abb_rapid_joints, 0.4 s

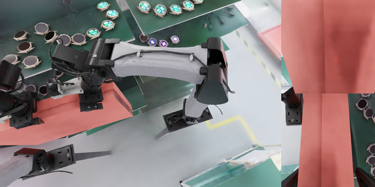R joints 63 96 89 -57 -11 -24, 154 64 428, 1 46 -89, 100 -2 0, 91. L joints -22 67 62 -84 4 -110, 155 241 395, -2 -5 -100, 100 -4 -1, 60. Camera -64 -68 950, 31 -10 -94, -30 -95 0
T_ROB_R: MoveAbsJ [62.5,96.4,88.9,-57.2,-10.8,-23.7], vmax, fine, tool0;
T_ROB_R: g_MoveTo 90.8;
T_ROB_L: MoveAbsJ [-22.3,66.6,61.7,-84.0,3.7,-109.7], vmax, fine, tool0;
T_ROB_L: g_MoveTo 60.4;

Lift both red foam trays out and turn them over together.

T_ROB_R: MoveAbsJ [62.4,95.6,87.0,-56.4,-12.0,-22.5], vmax, fine, tool0;
T_ROB_R: g_MoveTo 51.1;
T_ROB_L: g_MoveTo 20.2;
